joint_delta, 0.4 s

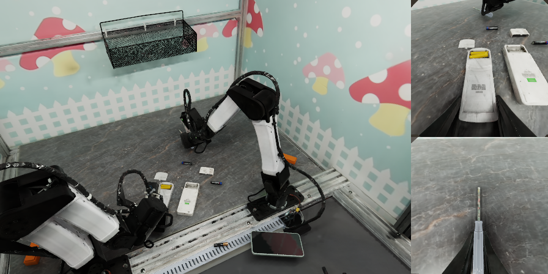R joints 25 110 52 11 15 17, 429 -152 20, 71 5 -70, 5 -100 -2, 14. L joints -80 76 7 26 -36 -29, 141 78 13, 69 -46 -56, -57 -82 -2, 52. Camera -416 156 759, 71 -33 -63, -43 -90 -1

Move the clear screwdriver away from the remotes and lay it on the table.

R495514491534521509520 L500500500500500500460
